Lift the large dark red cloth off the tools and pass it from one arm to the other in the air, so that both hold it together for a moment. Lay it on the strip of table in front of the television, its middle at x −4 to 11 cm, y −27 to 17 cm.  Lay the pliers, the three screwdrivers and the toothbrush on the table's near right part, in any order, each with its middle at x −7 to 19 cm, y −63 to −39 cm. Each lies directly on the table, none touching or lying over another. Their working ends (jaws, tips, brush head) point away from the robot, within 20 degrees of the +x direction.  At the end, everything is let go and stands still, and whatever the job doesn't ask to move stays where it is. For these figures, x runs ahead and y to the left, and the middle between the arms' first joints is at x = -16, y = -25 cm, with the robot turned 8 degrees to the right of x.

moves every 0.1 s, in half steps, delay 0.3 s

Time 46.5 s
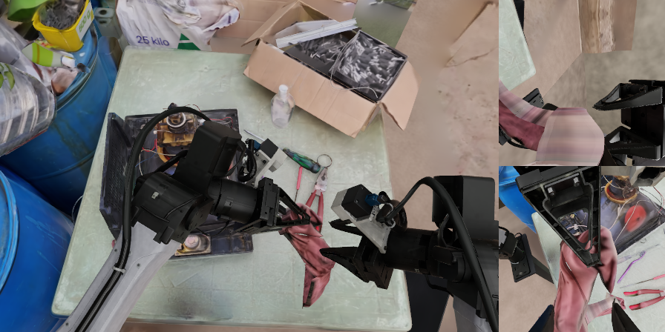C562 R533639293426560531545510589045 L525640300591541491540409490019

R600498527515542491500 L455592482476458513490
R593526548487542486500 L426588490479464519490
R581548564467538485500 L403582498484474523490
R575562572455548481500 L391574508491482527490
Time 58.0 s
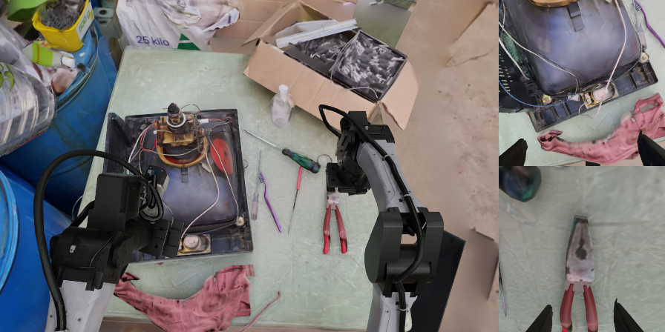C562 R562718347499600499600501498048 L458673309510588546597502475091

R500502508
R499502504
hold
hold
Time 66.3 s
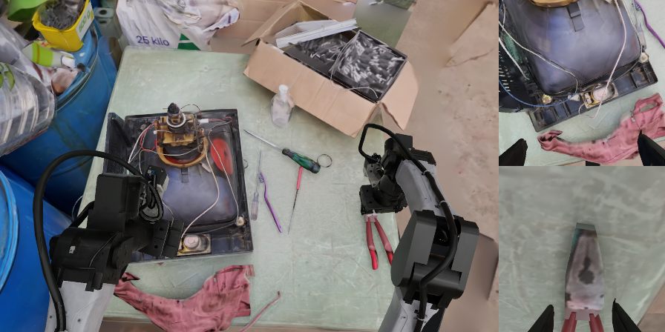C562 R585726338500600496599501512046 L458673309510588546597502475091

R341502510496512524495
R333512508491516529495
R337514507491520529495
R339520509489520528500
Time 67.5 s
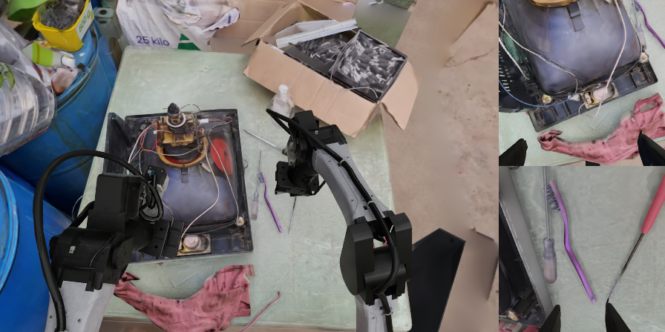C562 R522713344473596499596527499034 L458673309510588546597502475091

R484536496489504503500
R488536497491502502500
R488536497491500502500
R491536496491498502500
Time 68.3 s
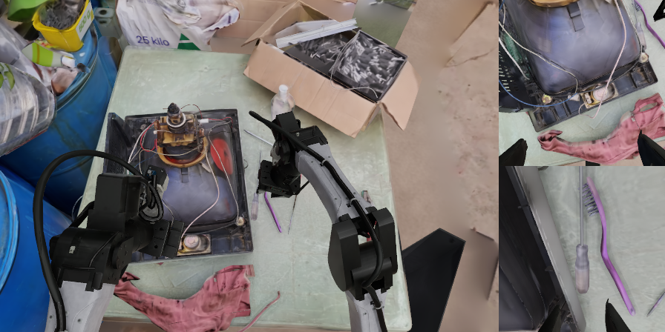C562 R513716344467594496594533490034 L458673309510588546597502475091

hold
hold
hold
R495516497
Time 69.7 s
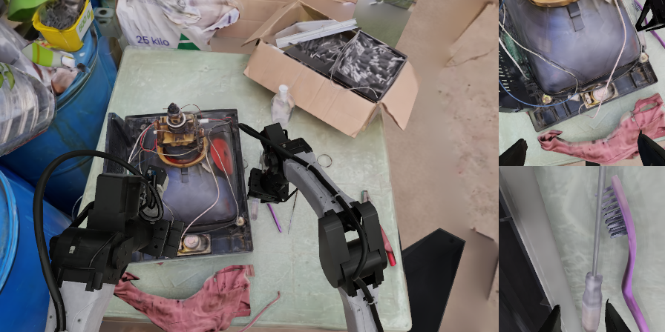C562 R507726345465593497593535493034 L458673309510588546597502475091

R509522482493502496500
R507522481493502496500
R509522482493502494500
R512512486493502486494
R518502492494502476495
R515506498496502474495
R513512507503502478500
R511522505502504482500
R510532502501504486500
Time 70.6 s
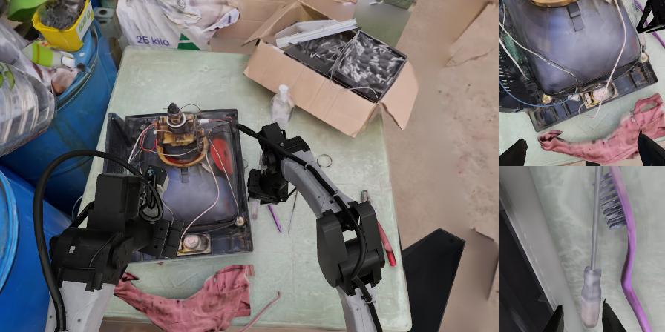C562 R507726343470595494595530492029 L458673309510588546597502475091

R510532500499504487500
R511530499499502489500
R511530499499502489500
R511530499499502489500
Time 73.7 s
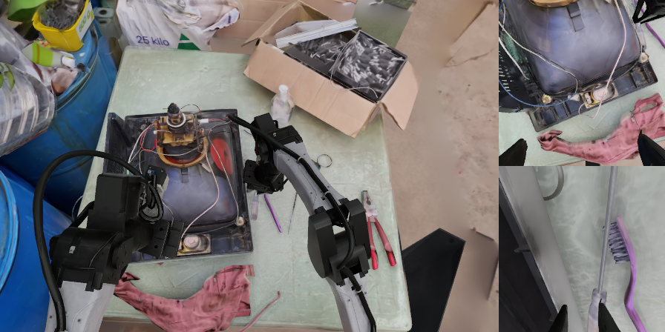C562 R506725350474596495596526492023 L458673309510588546597502475091

R531480516518508476500
R525474515512506486500
R521472514509506490500
R518472511508504494500
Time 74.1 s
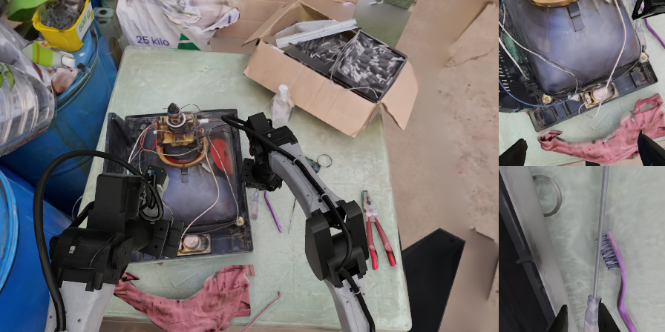C562 R507725353483598505598517493023 L458673309510588546597502475091

R516474510508504494500
R517478506507504496500
R515478506505504495500
R513478505505504497500
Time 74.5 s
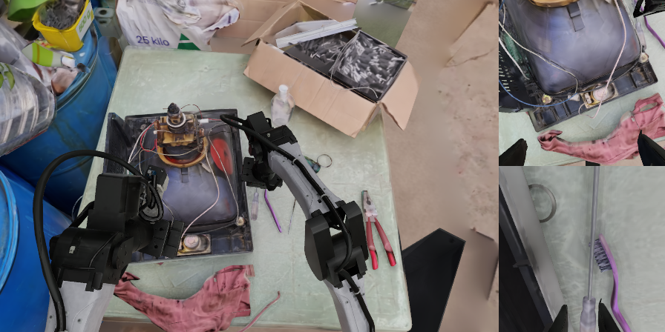C562 R508724354486599507599514493023 L458673309510588546597502475091

R509478504505504497500
R505478503
R503482503
R502490500
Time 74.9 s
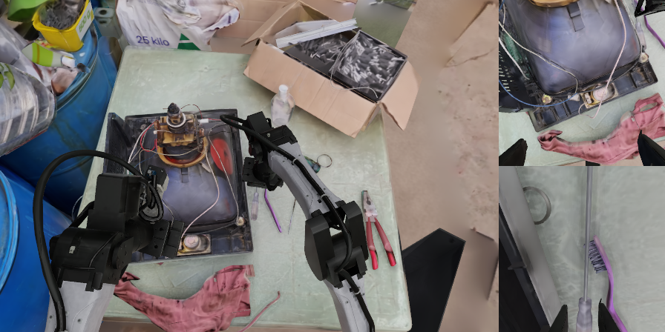C562 R509724355489599508599512492023 L458673309510588546597502475091

hold
R500504498
R500504498
R499504498
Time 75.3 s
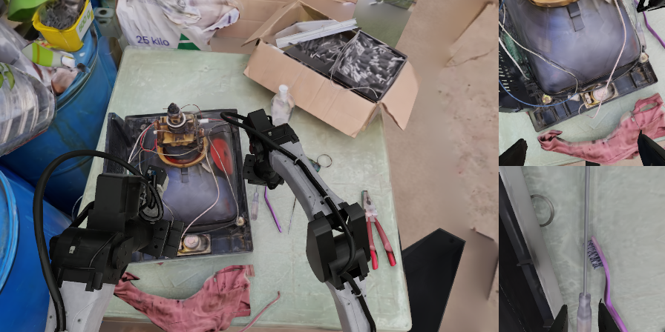C562 R509721355489599511599512492023 L458673309510588546597502475091

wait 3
R502516500
R502530500
R500542500
R499548498
R498548500
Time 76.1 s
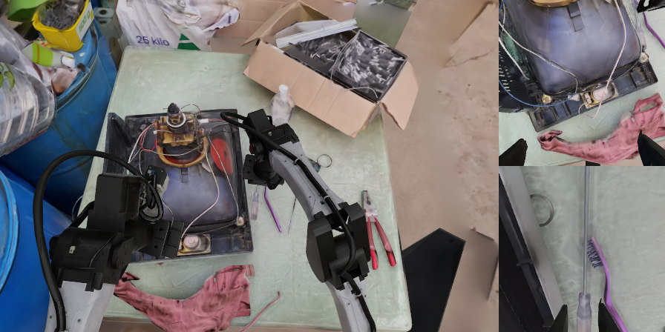C562 R509722355489599511599512492023 L458673309510588546597502475091

R496554499
R499552496492502498500
R502550492490502498500
R502550490490500498500
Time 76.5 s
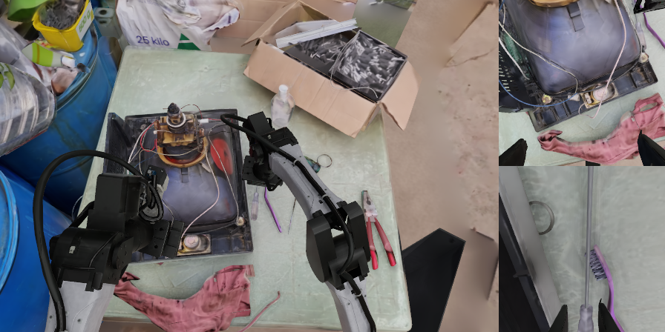C562 R509724357487598514599514492023 L458673309510588546597502475091

R502550490490500498500
R501550488490500498500
R501552488490500498500
R503546488490500498500
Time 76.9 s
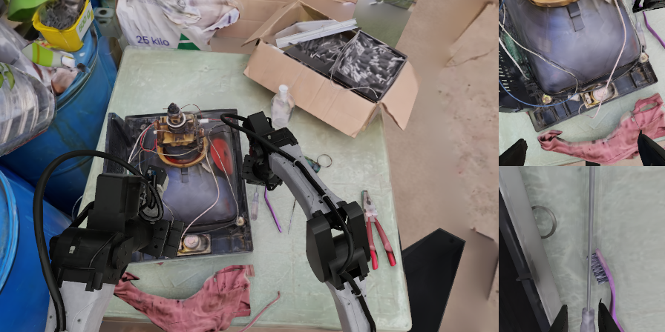C562 R508724357487598514599514492023 L458673309510588546597502475091

R502530492492500498500
R499510498
hold
R498494501
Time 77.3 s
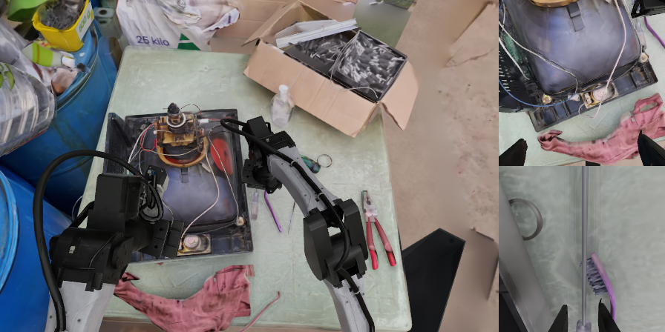C562 R509730356489599511599512491023 L458673309510588546597502475091

R500494502
R500494502
R498494501
R498494501
R500494502
R499494504
R498494501
R497494503
R497494503
R499494504
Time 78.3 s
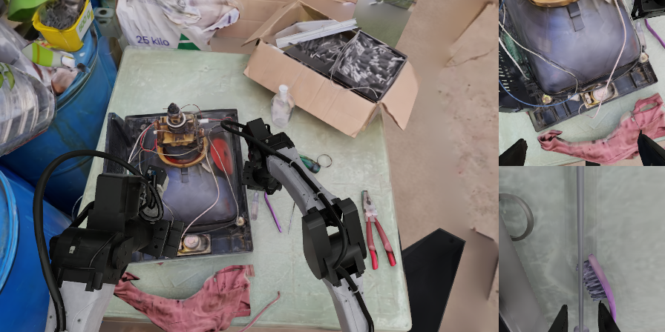C562 R509731355489599509599511491023 L458673309510588546597502475091

R500496502
hold
hold
hold
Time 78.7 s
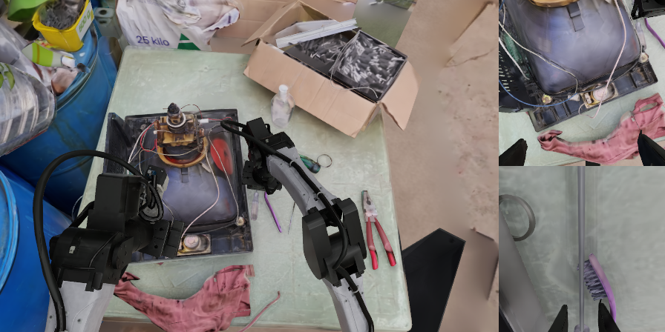C562 R509731356489599510599512491023 L458673309510588546597502475091

R500498502502500500477
R500498502502500500477
R500498500502500500494
hold
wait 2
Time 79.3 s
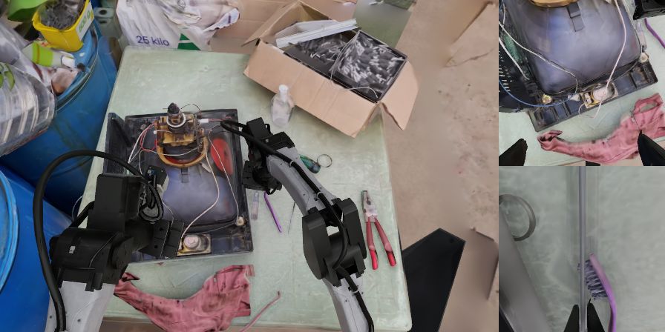C562 R509731356489599510599512491005 L458673309510588546597502475091

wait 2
R500472498
R500446498
R514418479502496500496
R524398469507494504496
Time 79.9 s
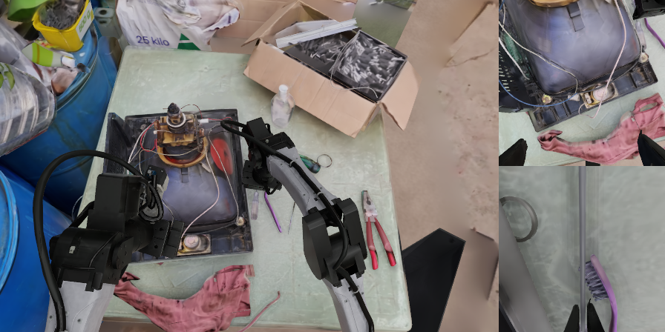C562 R509731356489599510599512491005 L458673309510588546597502475091

R550416426507490504496
R569446396506484501496
R585478375500482500496
R588494372498478500496
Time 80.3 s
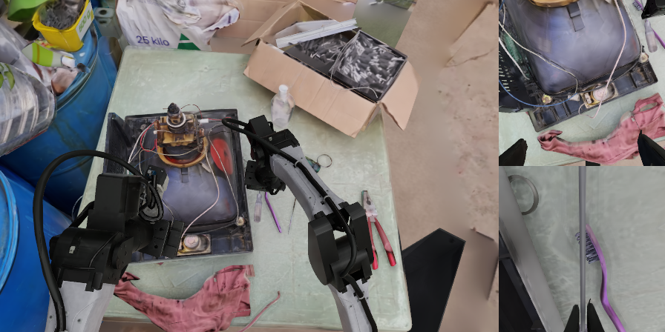C562 R512720349489599510599512492005 L458673309510588546597502475091

R584498371498478500496
R581494374500476500496
R575502381501476502496
R571512388501476502496
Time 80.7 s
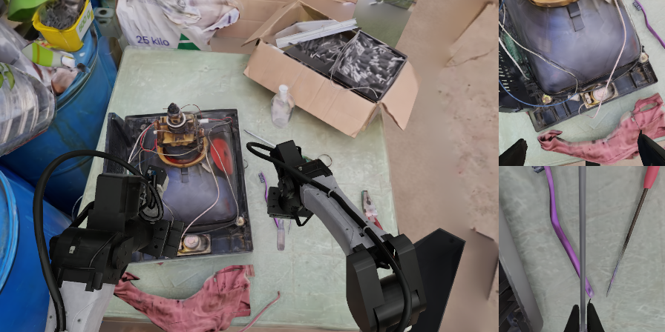C562 R525718329488599509599512498005 L458673309510588546597502475091

R549538421500480502496
R526560453500484502496
R509568480498488501496
R506566483494492500496
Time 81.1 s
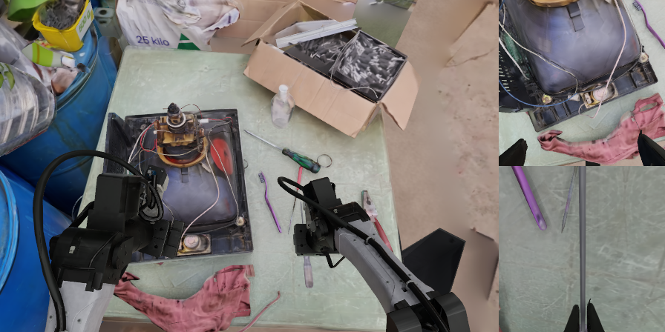C562 R539719309487599509599512506005 L458673309510588546597502475091

R502546490492494500496
R503530486490496498496
R502516490492496498496
R502514492494496499496
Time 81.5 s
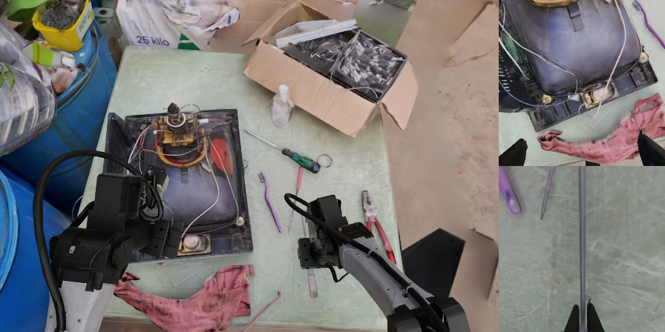C562 R541728307486598512599513510005 L458673309510588546597502475091

R502514492494496500496
R502514492494496499496
R502510492494496499496
R501506494
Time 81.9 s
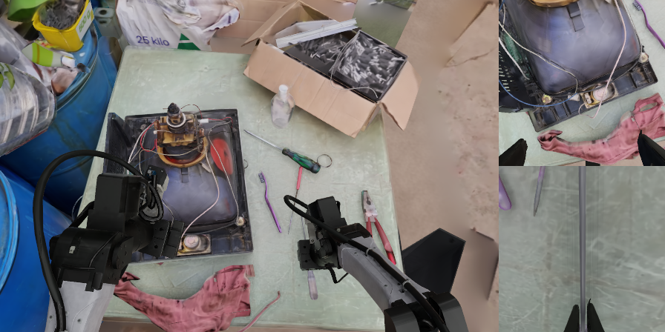C562 R541729306486598510599513511005 L458673309510588546597502475091

R500502498
hold
hold
hold
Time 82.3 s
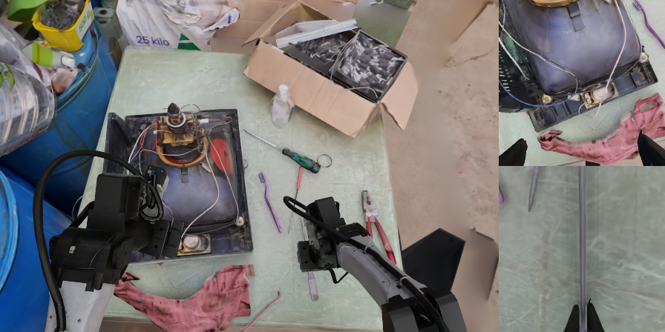C562 R541731305486599509598513512005 L458673309510588546597502475091

hold
hold
hold
R500498502502502500517
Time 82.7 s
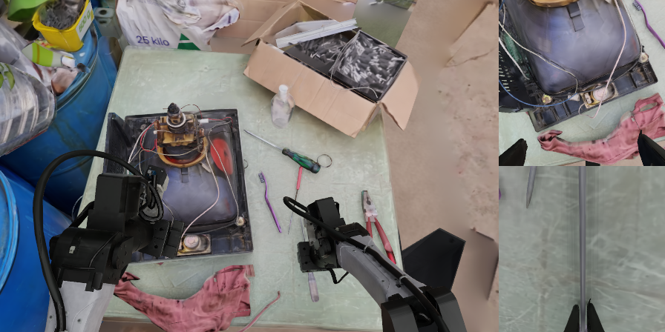C562 R541731305486599508598513512005 L458673309510588546597502475091

R500498502502502500517
R500498502502502500512
hold
hold
hold
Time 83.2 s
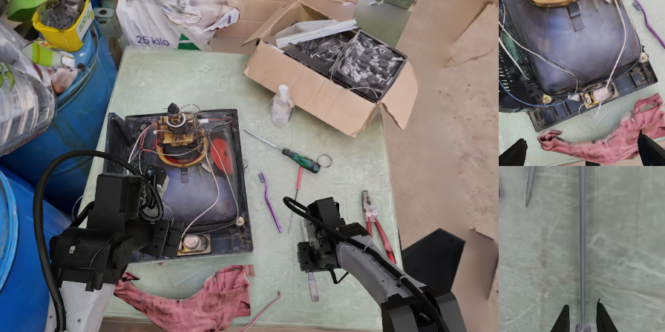C562 R541731305486599507598513512020 L458673309510588546597502475091

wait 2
R502474499
R507448496
R501418511502496500500
R490396539506492500500
R458424586507482496500
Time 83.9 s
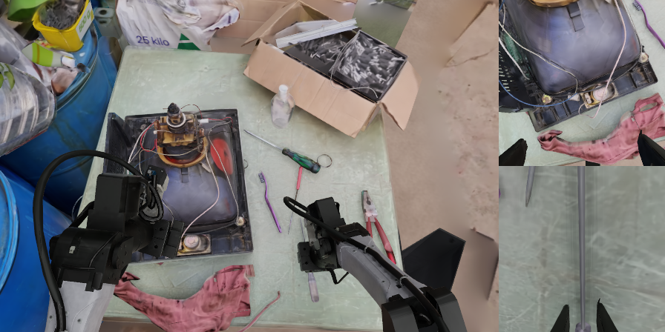C562 R542729302487599504599512511020 L458673309510588546597502475091

R434462613506472491500
R419502624498466485500
R419516618493462480500
R422512621497462481500
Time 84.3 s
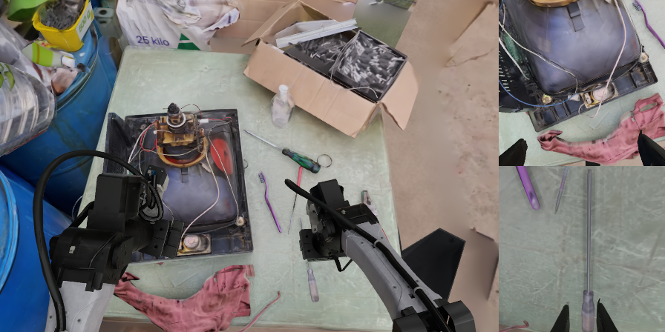C562 R537716314487599506598512515020 L458673309510588546597502475091

R424510623501462482500
R440508600502468484500
R453512579503472486500
R475508543503480488500
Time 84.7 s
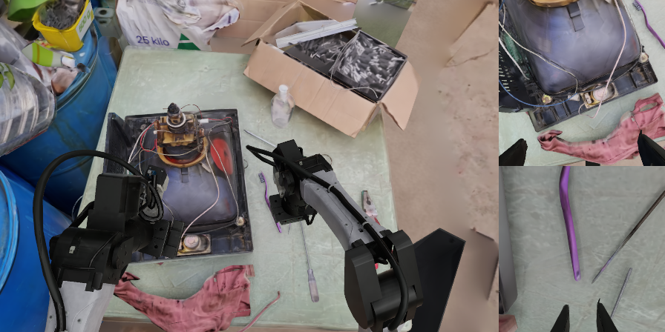C562 R523718333494600498595507531020 L458673309510588546597502475091

R488506524504486491500
R496504507502490492500
R497506503500492494500
R497508503500492494500
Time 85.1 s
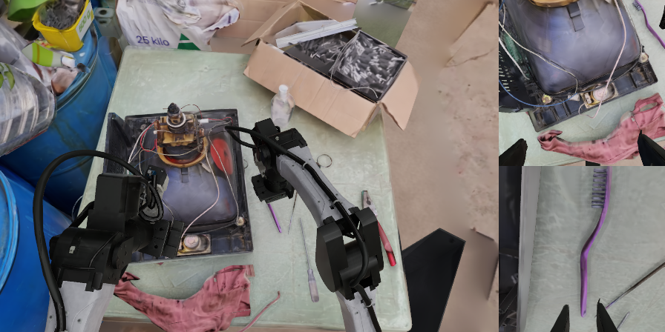C562 R518719342497600498592503539020 L458673309510588546597502475091

R495508503500492494500
R498508501499494496500
R498504500
hold
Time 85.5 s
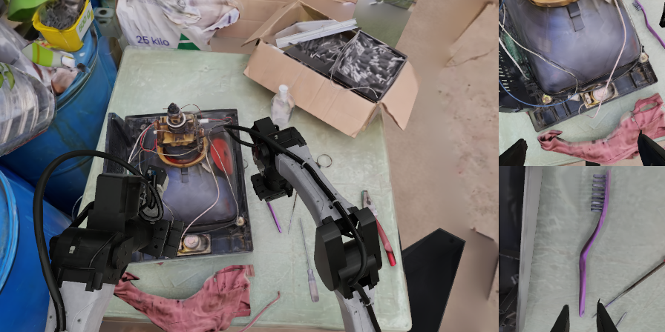C562 R518719343498600498592502540020 L458673309510588546597502475091

hold
hold
hold
hold
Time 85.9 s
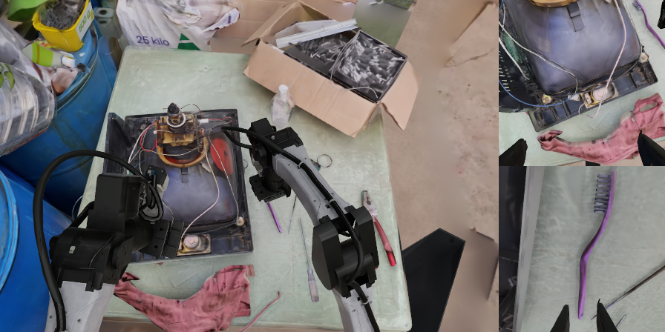C562 R517720343500600498591501542020 L458673309510588546597502475091

R500516498500504500500
R501532496500510500500
R502548492498510500500
R506560485495508497500
R506558485495506497500
R506556485495506497500
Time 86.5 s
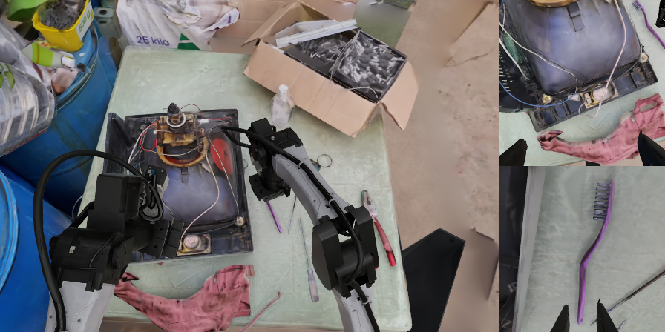C562 R517721344499600500591501541020 L458673309510588546597502475091

R508542485495506497500
R508528485494504499500
R505518487496504499500
R505514489
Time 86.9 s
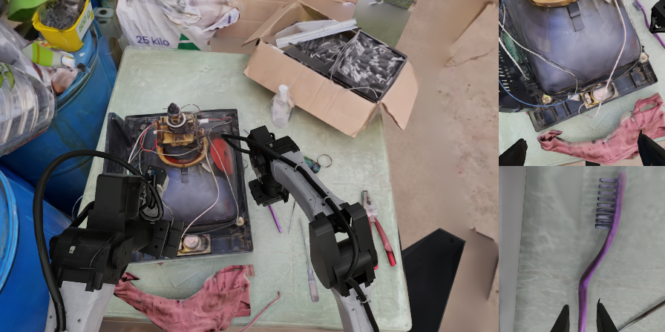C562 R517728344500600500592500540020 L458673309510588546597502475091

R505514487496504499500
R505514489496504499500
R504508491
R501502496
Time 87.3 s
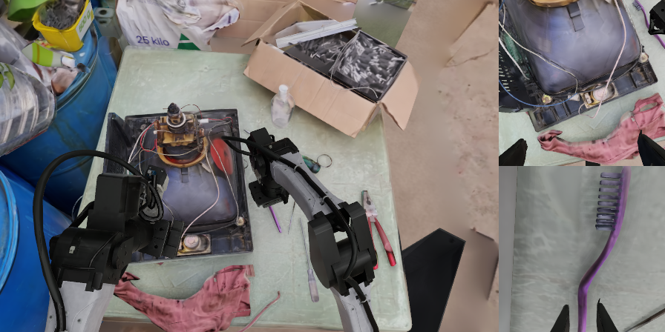C562 R517730343500600499592500540020 L458673309510588546597502475091

hold
hold
hold
R500498500500500500479
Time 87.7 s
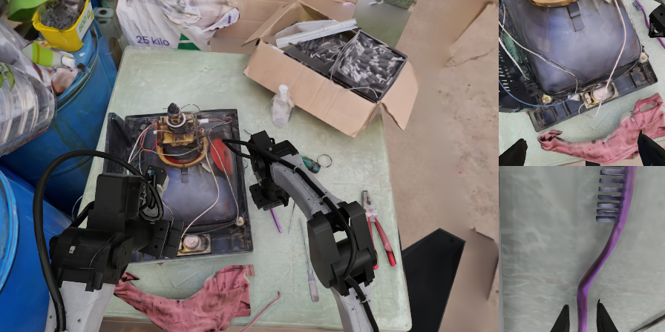C562 R518731342501600498592500539020 L458673309510588546597502475091

R500498500500500500479
R500498500500500500492
R500498500500500500492
R500498500500500500492
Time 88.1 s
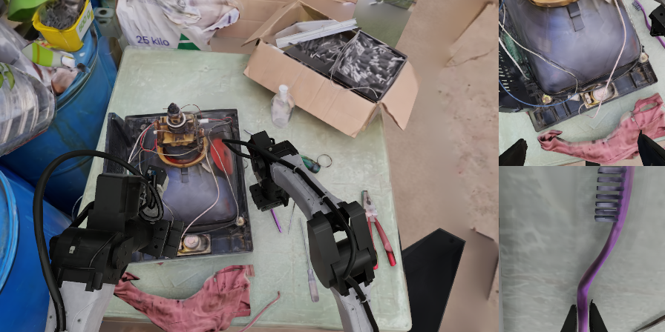C562 R518731342501600498592500539009 L458673309510588546597502475091

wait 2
R500472502
R500446500
R515420491504502501492
R526402486509504504492
R563414456511508505492
R590436428511512505492
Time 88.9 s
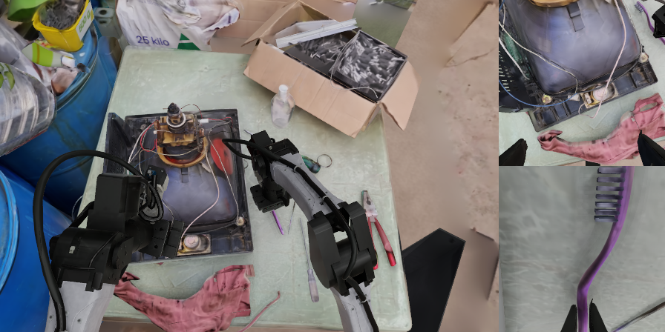C562 R519729340503600494592500539009 L458673309510588546597502475091

R614464415507514504492
R617480410504514501492
R614484409504510501492
R610484408504508501492
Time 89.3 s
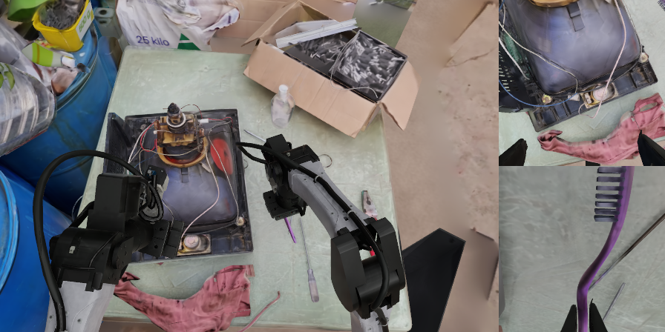C562 R528720330501600496594500534009 L458673309510588546597502475091

R604494415506506501492
R596506421506504501492
R565532448
R538550472504496501492
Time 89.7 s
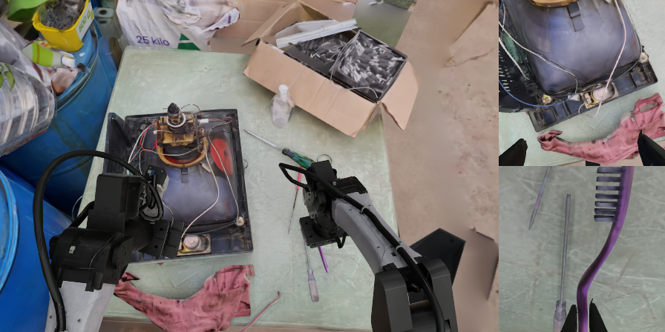C562 R548719313501600495597500525009 L458673309510588546597502475091

R515556489502494500492
R509556490
R506538493
R506522493
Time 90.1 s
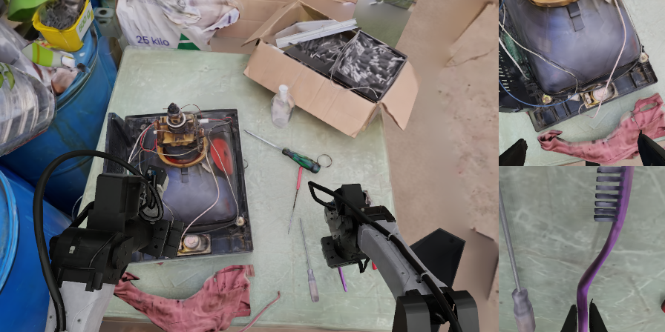C562 R558726305500600499598500522009 L458673309510588546597502475091

R507508498
R506504500
R506504500
R506504500
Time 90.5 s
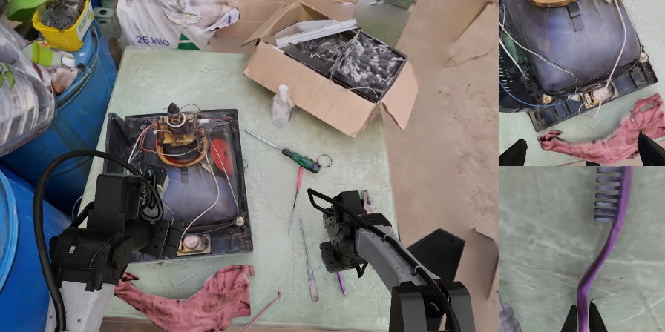C562 R558730304500600498597500522009 L458673309510588546597502475091

R504504499
R502504499
hold
hold
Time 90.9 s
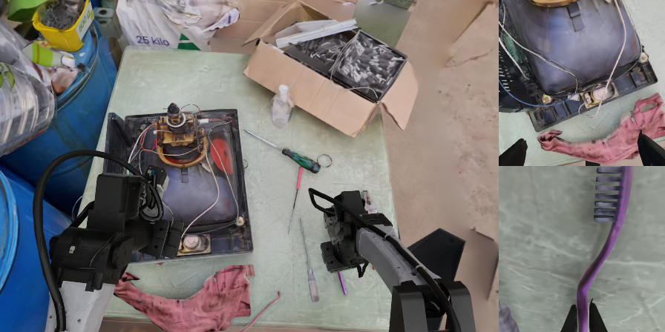C562 R559730304500600498597500523009 L458673309510588546597502475091

hold
hold
R500500500500500500514
R500500500500500500513
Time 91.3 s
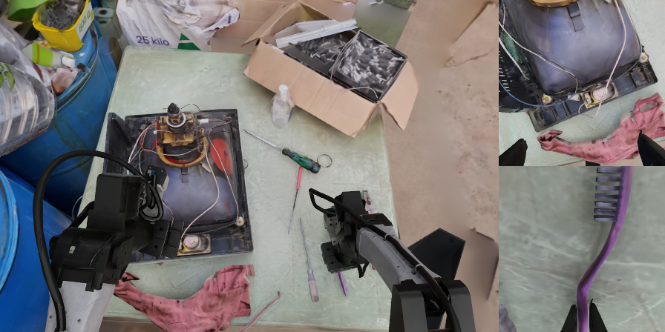C562 R559731304500600498597500524009 L458673309510588546597502475091

R500500500500500500510
hold
hold
hold
hold
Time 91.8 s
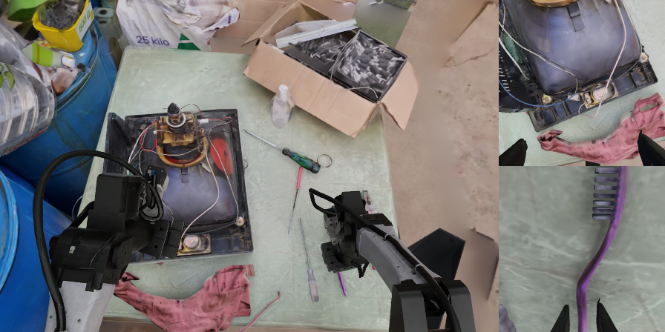C562 R559731304500600498597500524020 L458673309510588546597502475091

hold
R500474500
R500448500
R494416523506496501500
R489388561518492501500
R474408611531478501507
R463440639533466500507
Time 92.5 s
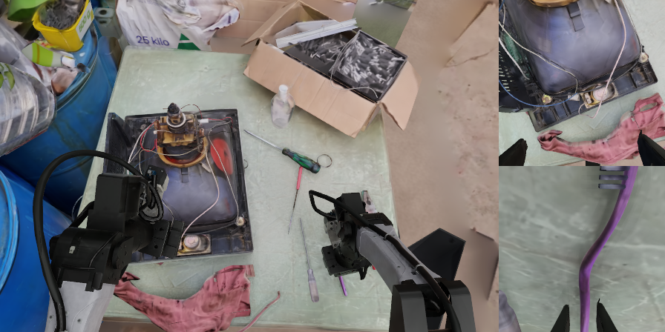C562 R559729300501600491597501524020 L458673309510588546597502475091

R454470649530458497508
R450486650526452494505
R452484651527450492507
R451480655529448493505
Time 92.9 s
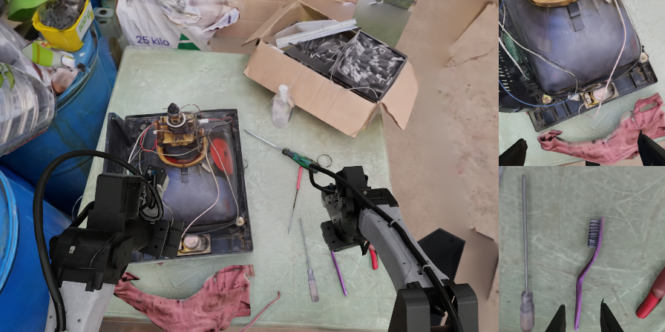C562 R556718317500600504595499532027 L458673309510588546597502475091

R450480657531448493508
R449482654529448493506
R448482650529448493507
R446482647529450493505
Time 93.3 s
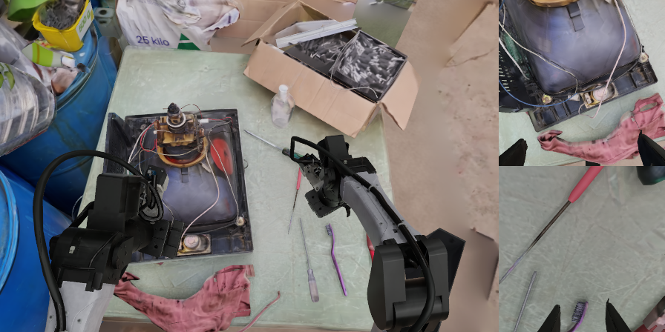C562 R549719341499599516584492553036 L458673309510588546597502475091

R454480618524458496505
R458480593519464497500
R468480552511476497500
R473482526506484500500
